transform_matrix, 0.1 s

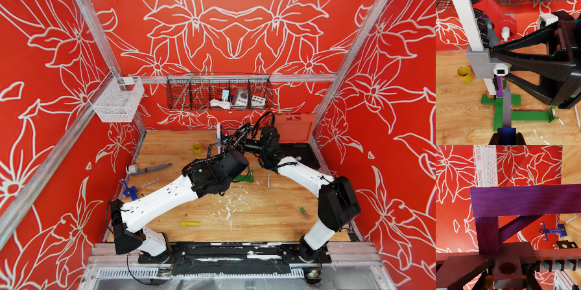R 370 32 312, 27 96 -4, -3 -3 -100, 32. L 277 40 316, 86 -9 -51, -12 -99 -2, 15. Camera -138 59 881, 65 1 -76, 0 -100 -1
right matrix: 0.964 -0.032 0.265 0.370 -0.266 -0.032 0.963 0.032 -0.022 -0.999 -0.040 0.312; gripper: 0.032
left matrix: 0.504 -0.115 0.856 0.277 -0.079 -0.993 -0.087 0.040 0.860 -0.023 -0.509 0.316; gripper: 0.015

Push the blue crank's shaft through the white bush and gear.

right matrix: 0.963 -0.032 0.268 0.369 -0.269 -0.032 0.963 0.031 -0.023 -0.999 -0.039 0.311; gripper: 0.000
left matrix: 0.504 -0.117 0.856 0.277 -0.079 -0.993 -0.089 0.040 0.860 -0.023 -0.509 0.316; gripper: 0.000
